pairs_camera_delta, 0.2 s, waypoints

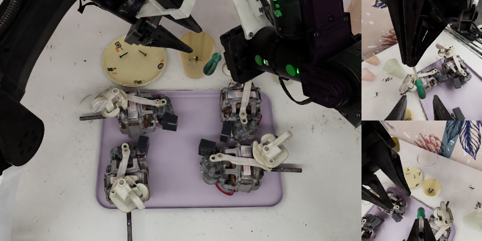R 74 -125 564, -44 -32 84, 85 -46 27, 5. L 14 -134 586, 84 43 33, -40 90 -15, 32. Camera 728, 0 -44 -90

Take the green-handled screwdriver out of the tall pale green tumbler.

R: position x=-2 y=-7 z=-13 rotation rx=+4.1 ry=-1.8 rz=+3.1 grip=-5 | L: position x=+3 y=-3 z=+3 rotation rx=-3.9 ry=+4.1 rz=-2.0 grip=+1
